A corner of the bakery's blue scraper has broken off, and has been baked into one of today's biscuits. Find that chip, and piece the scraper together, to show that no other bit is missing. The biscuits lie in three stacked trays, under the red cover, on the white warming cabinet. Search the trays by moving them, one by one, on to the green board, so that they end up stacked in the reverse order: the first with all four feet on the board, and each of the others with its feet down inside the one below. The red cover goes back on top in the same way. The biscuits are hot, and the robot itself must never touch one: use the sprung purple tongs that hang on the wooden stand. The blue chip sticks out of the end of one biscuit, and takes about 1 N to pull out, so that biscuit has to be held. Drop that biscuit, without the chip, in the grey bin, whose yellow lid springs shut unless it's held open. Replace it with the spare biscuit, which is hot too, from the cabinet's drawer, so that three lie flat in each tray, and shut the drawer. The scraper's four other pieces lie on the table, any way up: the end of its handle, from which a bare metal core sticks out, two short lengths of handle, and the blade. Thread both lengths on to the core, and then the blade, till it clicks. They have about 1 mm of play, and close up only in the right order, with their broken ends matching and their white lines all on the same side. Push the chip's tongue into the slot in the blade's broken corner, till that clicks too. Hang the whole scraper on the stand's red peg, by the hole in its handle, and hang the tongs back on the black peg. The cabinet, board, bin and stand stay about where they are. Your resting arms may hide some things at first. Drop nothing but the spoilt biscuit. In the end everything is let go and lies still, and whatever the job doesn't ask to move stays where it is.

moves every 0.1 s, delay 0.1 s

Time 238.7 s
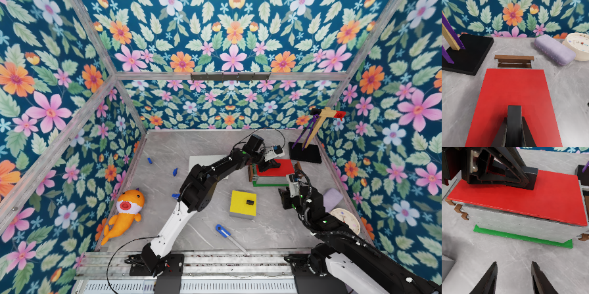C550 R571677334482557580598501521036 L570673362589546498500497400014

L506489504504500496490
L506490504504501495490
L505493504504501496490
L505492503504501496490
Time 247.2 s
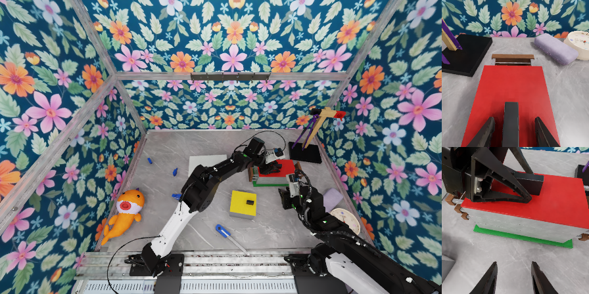C550 R571677334482557580598501521036 L572676361589545498499498400047

L486437501503500498500
L477435493505503499500
L469437485506505500500
L473449484505506500500
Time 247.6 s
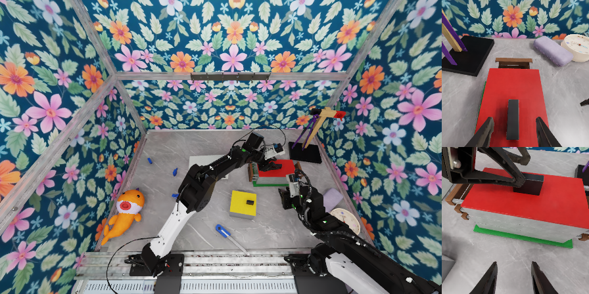C550 R571677334482557580598501521036 L568667361588547499499499400048

L468466477504507503500
L466481472503509506500
L459489467502510508500
L458486465503511508500
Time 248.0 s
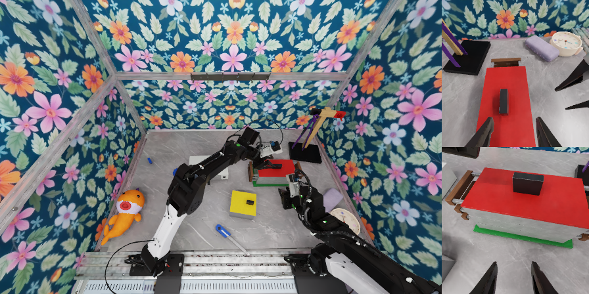C550 R571677334482557580598501521036 L560659356586551495493502400048

L457484464504512507500
L458484463504512507500
L469486471503510504500
L469490470503509504500
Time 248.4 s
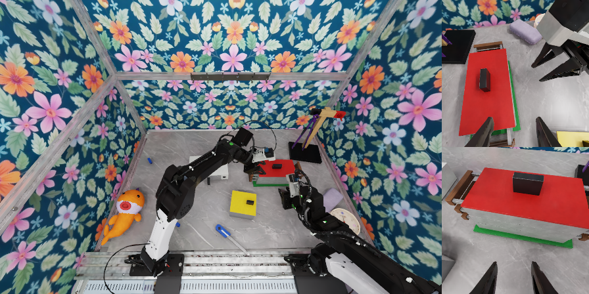C550 R571677334482557580598501521036 L549658347580559489483504401048

L466493468503510505500
L460495463502511507500
L470490473503508504500
L469491473503508505500
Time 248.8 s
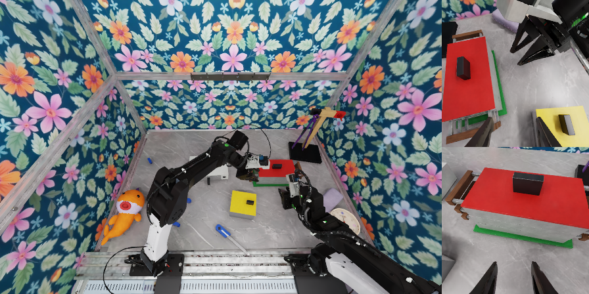C550 R571677334482557580598501521036 L540660339574565483474505404048

L466496470503508506500
L460500466503509509500
L468497474503507507500
L468498474504507506500
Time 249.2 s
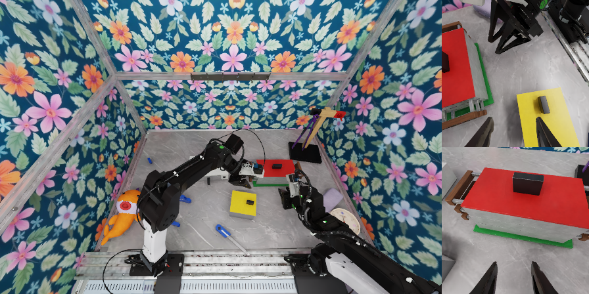C550 R571677334482557580598501521036 L532661331568570478465505406048

L466502471504508507500
L460506465503509509500
L469500474503507507500
L470501473503507507500
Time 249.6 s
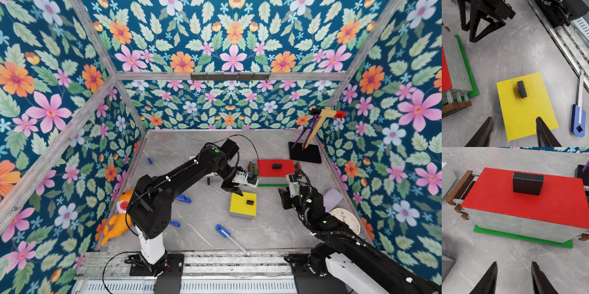C550 R571677334482557580598501521036 L524663324561575475458505410048

L468505470503508507500
L462510463503509509500
L470505471503507507500
L472506472503507507500
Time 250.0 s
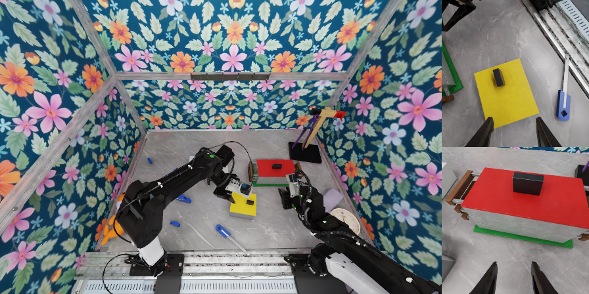C550 R571677334482557580598501521036 L515666317554580474451505413048

L472510470503508507500
L467517463502510509500
L474510471502508507500
L477513473502507506500
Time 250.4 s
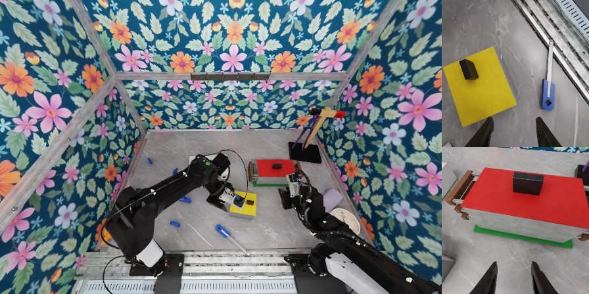C550 R571677334482557580598501521036 L508671309546584472444503417048

L477518473503507506500
L475523469502507507500
L481516477503506505500
L488513485503504503500
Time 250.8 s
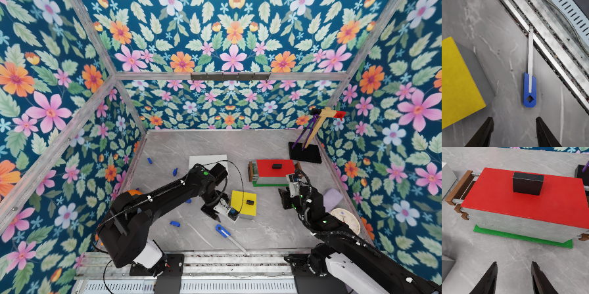C550 R571677334482557580598501521036 L502678301538587470438499421048

L492513488503503501500
L493515487502502501500
L494513488502502501500
L496508491
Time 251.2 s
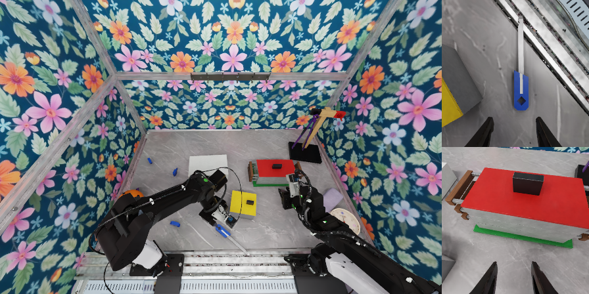C550 R571677334482557580598501521036 L499684298534589470436499423048

L496506493
L495505492501501500500
L495505491
L495505491501501501500
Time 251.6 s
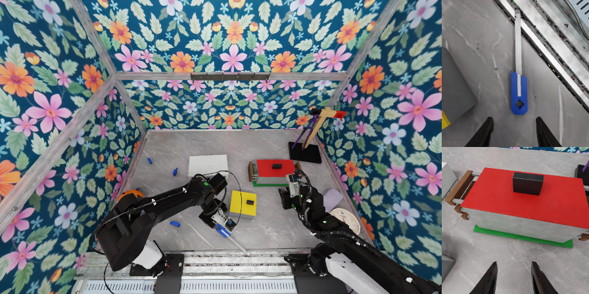C550 R571677334482557580598501521036 L499687297534589471435500424048

L495505490
L495502492
L495500493
L496498494
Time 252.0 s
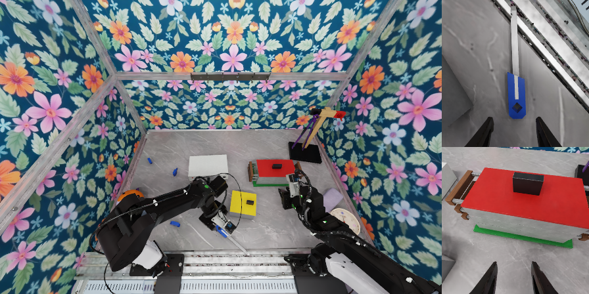C550 R571677334482557580598501521036 L499689296533590471434500425048

L495498494
L495498493
L495498493
L494498493
L494498493
L494498492
L494498492
L494498493
L495497493
L495497493
L495497493
L495497493
L495497493
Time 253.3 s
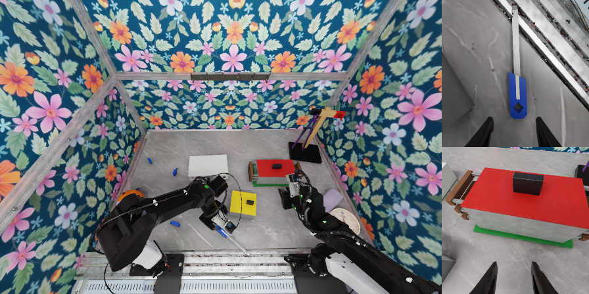C550 R571677334482557580598501521036 L499689296533590472434501425048

L495498493
L496499495
L496500496
L497501497
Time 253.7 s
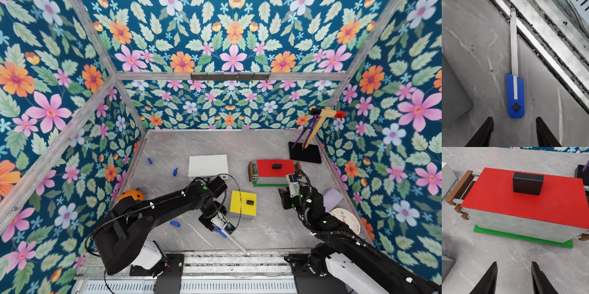C550 R571677334482557580598501521036 L499688295534590472434502425048

L497501497
L497501497
L497501497
L497501497
L497501497
L497500498
L498500498
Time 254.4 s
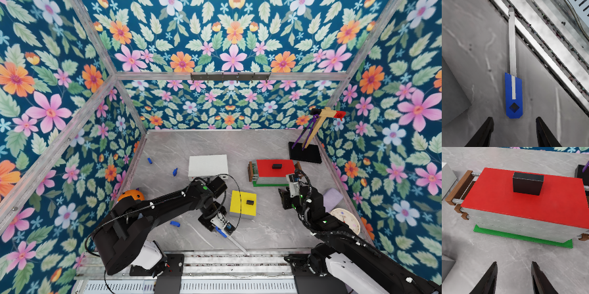C550 R571677334482557580598501521036 L498688295533590472434501425048

hold
hold
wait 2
L503507500500498500500
L506515500500496500500
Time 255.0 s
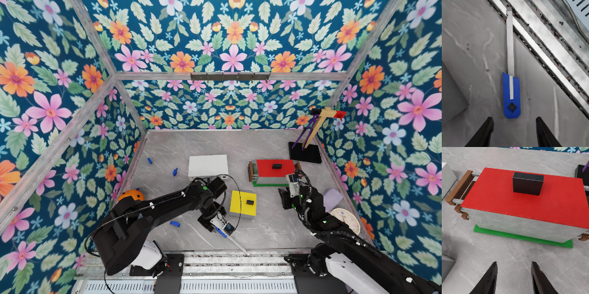C550 R571677334482557580598501521036 L498688294533590471434500425048

L510521499500496500500
L513523501501496499500
L513518503501497499500
L512517503502498498500
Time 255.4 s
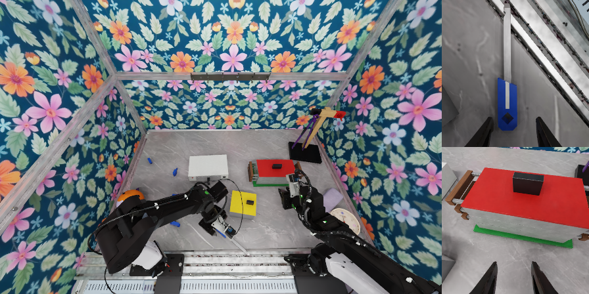C550 R571677334482557580598501521036 L499693292532590471436498423048

L512515504502498498500
L510516502
L509515502
L509513502
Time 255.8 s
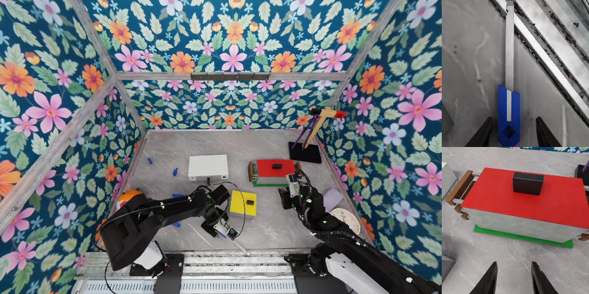C550 R571677334482557580598501521036 L501697291533590472437499422048

L509513502
L508513502
L507511502
L506508501501501499500
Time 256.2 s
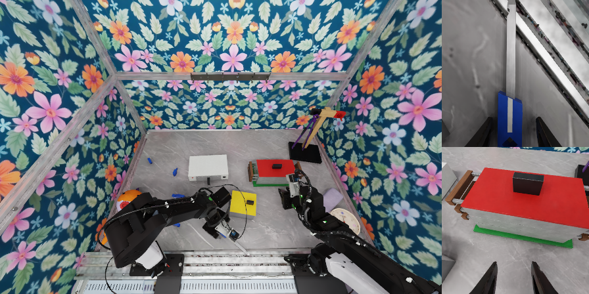C550 R571677334482557580598501521036 L502699291533590472437499422048

L505506502
L504506502
L503506502
L502506502
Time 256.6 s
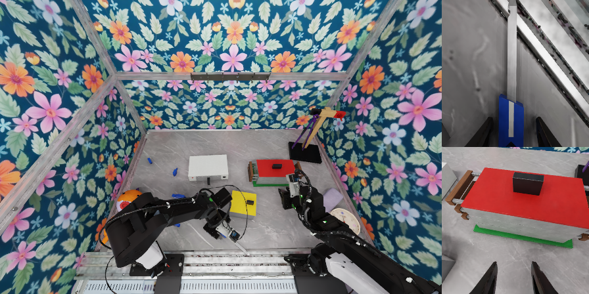C550 R571677334482557580598501521036 L503699291534590473437500422048

L502506502
L502505502
L503505502
L503505502
L503505502
L503505502
L503505502
L502504502
L502503502
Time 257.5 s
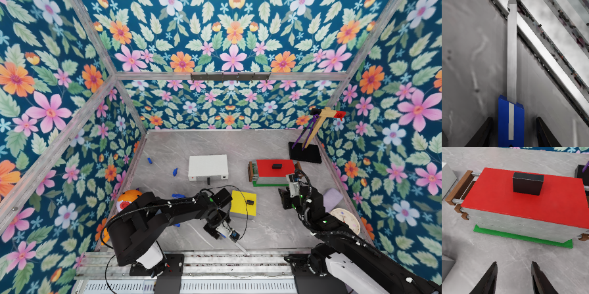C550 R571677334482557580598501521036 L503700291534590472437500422048

L502501502
hold
hold
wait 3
L501501501500500500460
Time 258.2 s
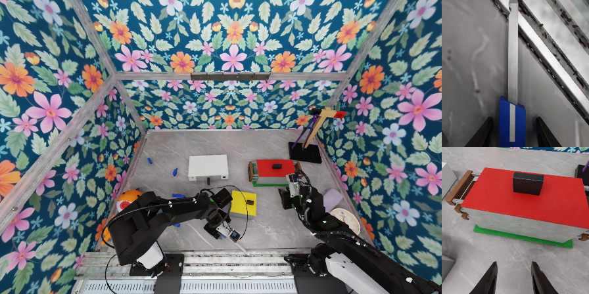C550 R571677334482557580598501521036 L503701291534590473437500422048

L500501501500500500460
L500501501500500501471
L499501501500500501476
L499501501500500501476
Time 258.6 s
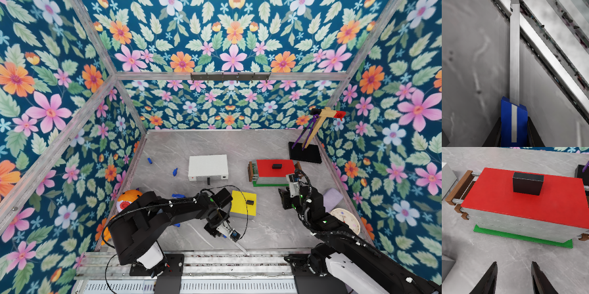C550 R571677334482557580598501521036 L503701291534590473437500422025

L499501501500500501476
L499488501
L499475501500499501490
L498459503500494500490
L498444505501490499490
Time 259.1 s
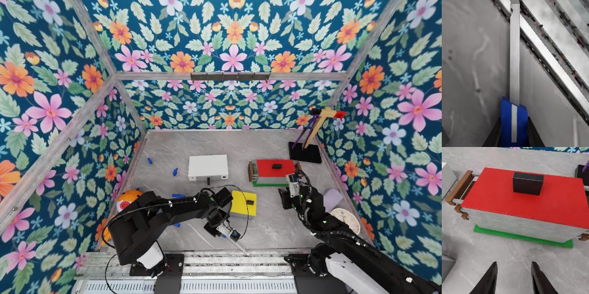C550 R571677334482557580598501521036 L503699291533590472437499422025

L495439506500483499490
L492441505499478500490
L488451505497473502490
L487457505496471502490
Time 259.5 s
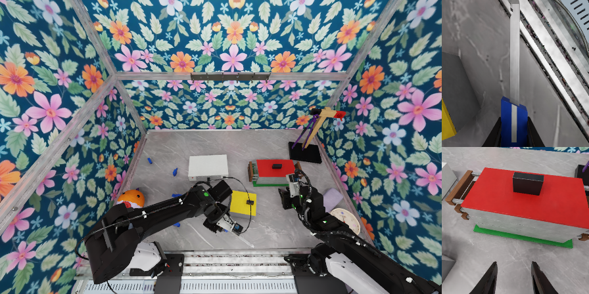C550 R571677334482557580598501521036 L504682293539590480448503415025

L489462507497470502490
L490464508498470501490
L491466509499469500490
L492468509499469499490
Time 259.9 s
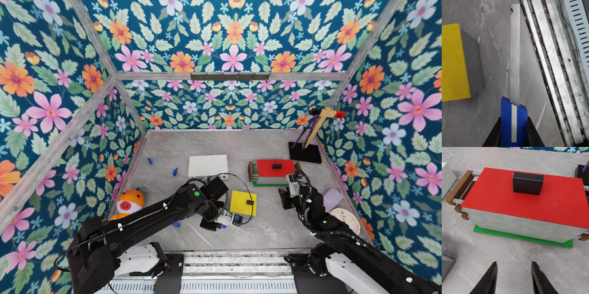C550 R571677334482557580598501521036 L501673294541590488472500404025

L493470510500469499490
L493471512500469498490
L493473512501469498490
L493474511501469498490
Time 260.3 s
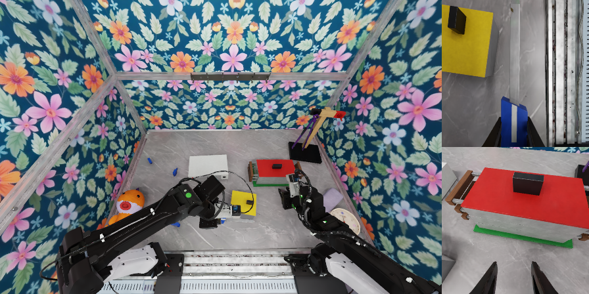C550 R571677334482557580598501521036 L498667297541591499500498400025

L494476511502469498490
L494477512502469497490
L493480513502469497490
L493480513503469497490
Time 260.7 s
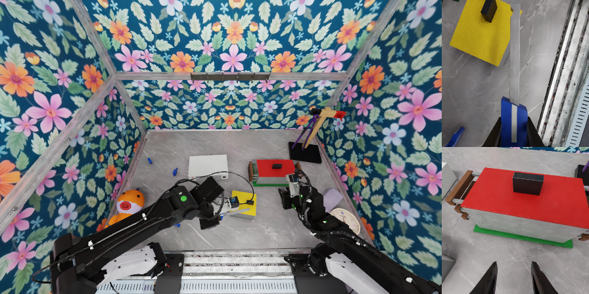C550 R571677334482557580598501521036 L497664298539592509527498404025

L493482513503469497490
L493482513504469496490
L492484514504468496490
L492485515504468496490
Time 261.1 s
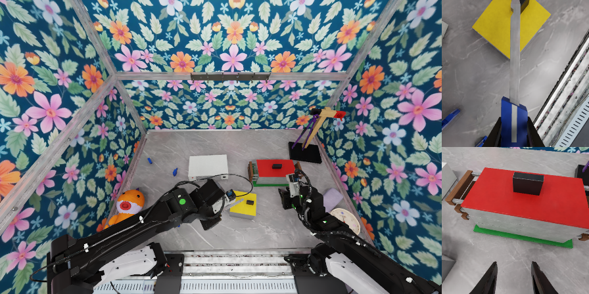C550 R571677334482557580598501521036 L495663300533592519552499415025

L492487515504468496490
L492489515504468496490
L492492515504468496490
L492495515504468497490
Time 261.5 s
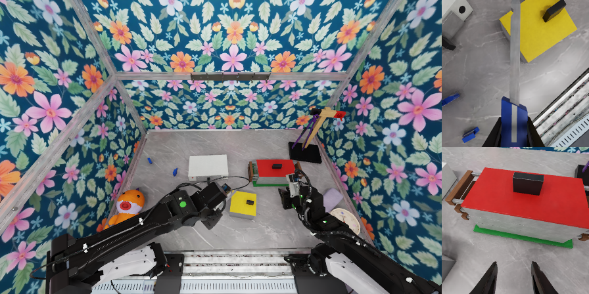C550 R571677334482557580598501521036 L493663303527592528573499432025

L491499514504468498490
L490502514504468498490
L489504514504467498490
L488507514504467499490
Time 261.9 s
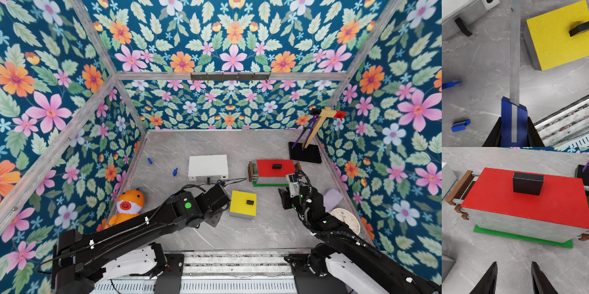C550 R571677334482557580598501521036 L491665305518592535589500455025

L488511513504468499490
L487514512504468500490
L486516513504468499490
L487516514505468499490
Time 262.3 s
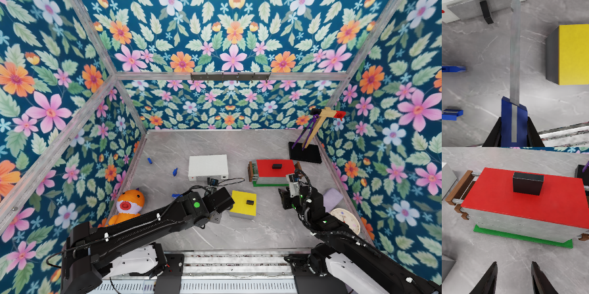C550 R571677334482557580598501521036 L489670307506592538598501482025

L487519515505468499490
L488520515506468499490
L488524515506468499490
L487527515506468499490
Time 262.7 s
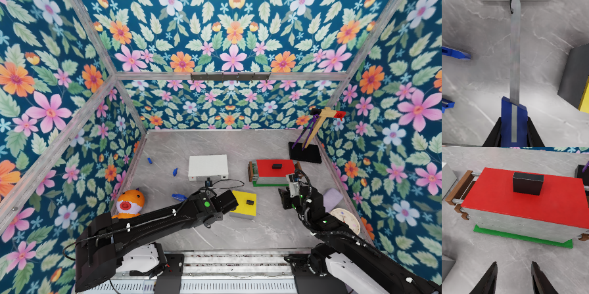C550 R571677334482557580598501521036 L487678309494592538600503509025

L487531515506469499490
L488530514506472499490
L491524512507477498490
L493519512507483498490
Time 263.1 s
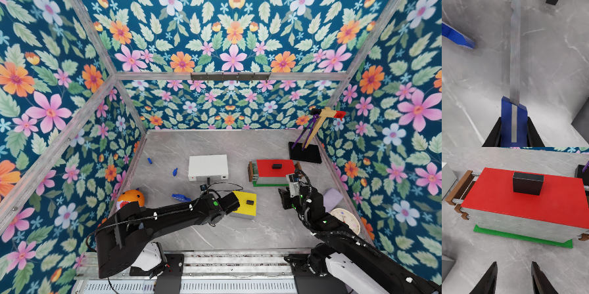C550 R571677334482557580598501521036 L484690310483592535594504535025

L494514511507487499490
L493513510506489500490
L492510509505491501490
L492508509505493501490
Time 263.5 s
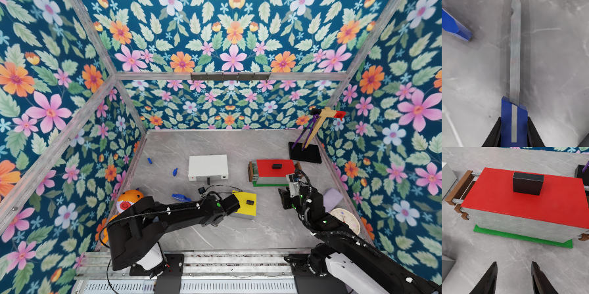C550 R571677334482557580598501521036 L484696311481592534589502545026

L492506508505494501490
L492505507504496502490
L492505506504496502490
L492505507504497502490
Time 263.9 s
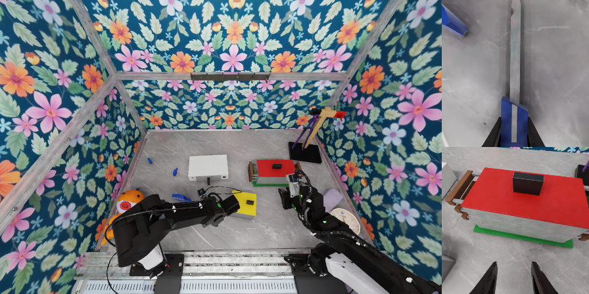C550 R571677334482557580598501521036 L485700312481592534588501548026

L491505505503497502490
L491503504502497502490
L491502502501497502490
L492502501500498502490
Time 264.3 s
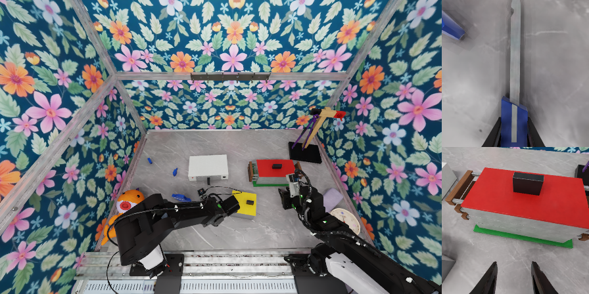C550 R571677334482557580598501521036 L484700313480591537587499549026

L491502501500498502490
L491502501500498502490
L491502500500498502490
L491502500500498502490
L491502500500498502490
L491502501500498502490
L491502501500498502490
L492502500500498502490
L492502500500498502490
L491502500500498502528
L492501500500498502528
L492501500500498502524
L492501499499498503500
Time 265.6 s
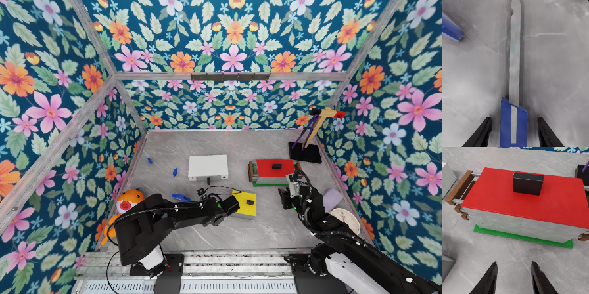C550 R571677334482557580598501521036 L484701314480591538587498549052

L491501499499498503500
L491501499499498503500
L493490497
L495479495499499503500
L496468493
L500457495
R488484495500498500509 L498453497
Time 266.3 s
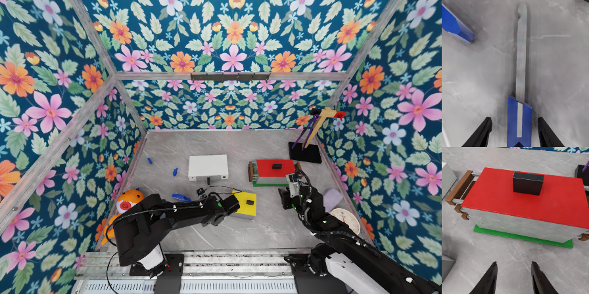C550 R571677334482557580598501521036 L484697313478591536587501550052

R476468490499497500509 L492453498
R468461487499497500508 L481460504499498502500
R470464487499500500500 L474466510
R480482486496503498500 L471471513
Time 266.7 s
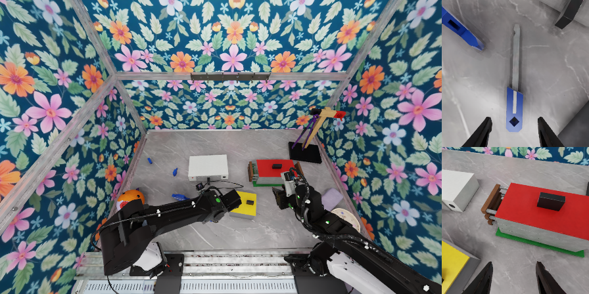C550 R561666331474555579595502530047 L483686314480591537586499551052

R484491486495504497500 L468476518499500501495
R484492488496504497500 L468479522498502500495
R480489488497503498500 L465480527
R489491494499504498500 L477484518499504500500
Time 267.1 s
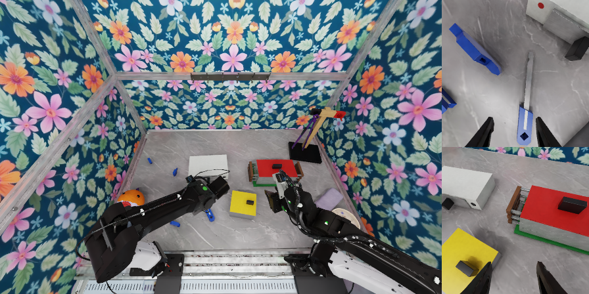C550 R551662326471558576594502534048 L473682320477591533583501555048

R488492495499504499505 L479486519500505499500
R486493494499504498505 L478487523500504498500
R476492490499502499500 L471486530501502497500
R484492494 L479486524502503498500
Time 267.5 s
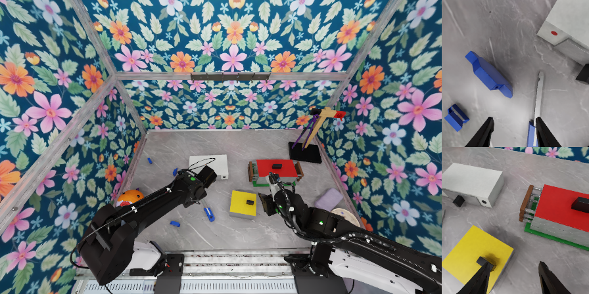C550 R544661322471561574593501536053 L463681326477593529583503556048

R486494496501504500500 L482485525503505497500
R484495495501503499500 L480486529503505497500
R476495492501501499500 L472486534503503497500
R483494496 L481487528503503498500
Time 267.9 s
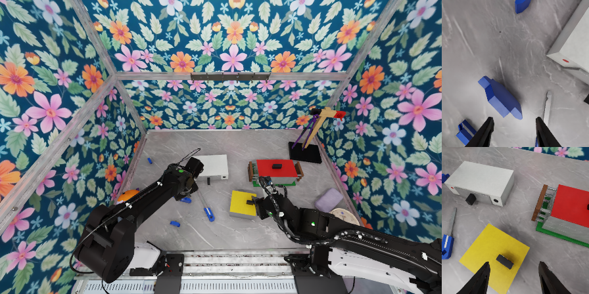C550 R536660319469562572592501538053 L455680332478594527583503556048

R484496497501503500500 L482490528502504499495
R481498496501503499500 L479492529501504499495
R474499492500501499500 L471492535502503499500
R482499495 L478491528503503499500
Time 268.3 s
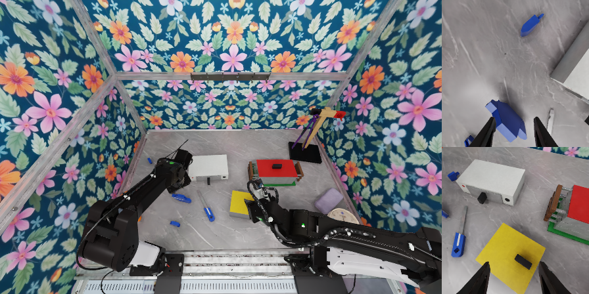C550 R528660316468562571591501540053 L447680340479594526582502557043

R483500496501502500500 L479491528503504499500
R480502496501501500500 L477491530502504499500
R472505493 L469491536502502499500
R479502496 L477491529503502499500
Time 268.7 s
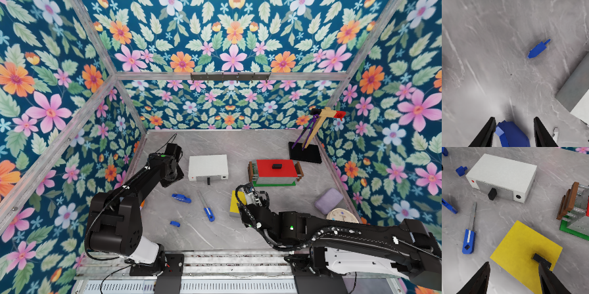C550 R521662313467564569590501543053 L438680347481595524582502557043

R478502497502501502500 L478491528503503499500
R476503497502501502500 L476492529502503499500
R468507495502500502500 L468493535
R476505496 L475493526
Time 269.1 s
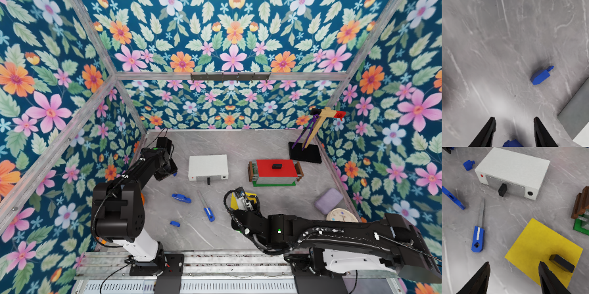C550 R513666310465565567589500545053 L430681355482595524582501557043

R476507497502501502500 L476494524501502500500
R474510498502501502500 L475493527
R467516496502500502500 L467494533501501499500
R476512497 L474495523
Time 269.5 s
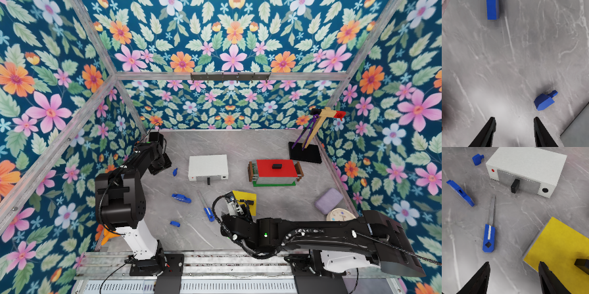C550 R505671307464566566588500548053 L421682363483596524582501558043

R477514498502500502500 L476496521
R475517499502500503500 L475497522499502499500
R470525498502500503500 L468498529
R473532499 L466500528499500499500
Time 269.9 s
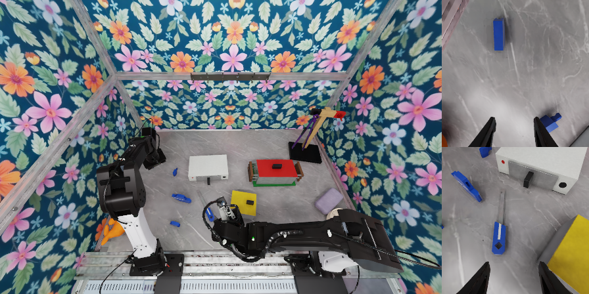C550 R498678305463567565587500550053 L413683371484596523581500558043

R477530501502500503500 L471501521
R480524504502501504500 L478500517
R482519504502501504500 L483499513
R486514503502501503500 L487497510
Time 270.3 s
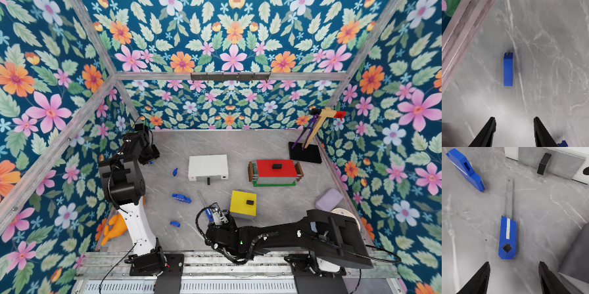C550 R493689305462567564586500551053 L404686378484596521581500559043

R490506503502501502500 L488497509499501500500
R493500503 L489498508
R495498503 L489498508
R497499502 L490499506
